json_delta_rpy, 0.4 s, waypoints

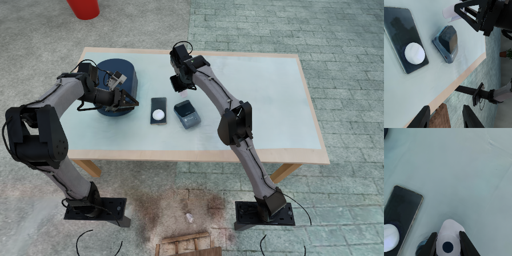R 511 22 115, 44 21 -88, 46 -89 2, 27. L 359 198 168, 17 -81 -57, -19 -59 78, 40. Camera -132 -27 843, 51 -1 -86, 2 -100 2

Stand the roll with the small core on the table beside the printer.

{"right": {"position": {"x": -6.8, "y": 1.6, "z": -31.4}, "rotation": {"roll": 0.5, "pitch": 0.9, "yaw": 1.4}, "grip": 0.24}, "left": {"rotation": {"roll": 0.1, "pitch": 0.1, "yaw": 0.0}, "grip": 0.43}}
